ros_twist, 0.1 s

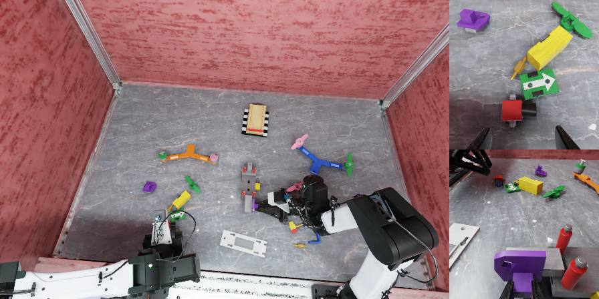R 243 -47 36, -1 96 -26, 100 1 1, 15. L 140 228 52, 68 12 -72, 17 -99 0, 56. Camera 25 54 827, 47 3 -88, 8 -100 1

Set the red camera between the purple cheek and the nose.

right_twist: {linear: {x: 0.000, y: 0.000, z: 0.000}, angular: {x: 0.00, y: 0.00, z: 0.00}}
right_gripper: {position: 0.000}
left_twist: {linear: {x: -0.004, y: 0.002, z: 0.000}, angular: {x: -0.02, y: 0.04, z: 0.01}}
left_gripper: {position: 0.056}
